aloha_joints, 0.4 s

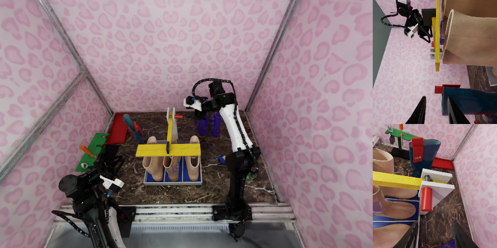R joints 13 114 132 -72 -49 -67, 413 -85 338, 20 83 -52, 95 -4 29, 50. L joints 37 16 21 7 85 77, 174 223 292, 67 -75 1, 1 0 -100, 29. Camera -112 -82 889, 63 1 -78, -1 -100 -2
[0.653, 0.271, 0.375, 0.129, 1.484, 1.352, 0.31, 0.228, 1.985, 2.304, -1.259, -0.857, -1.175, 0.53]

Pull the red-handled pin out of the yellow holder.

[0.653, 0.267, 0.359, 0.159, 1.499, 1.328, 0.30, 0.227, 1.995, 2.338, -1.324, -0.895, -1.208, 0.53]
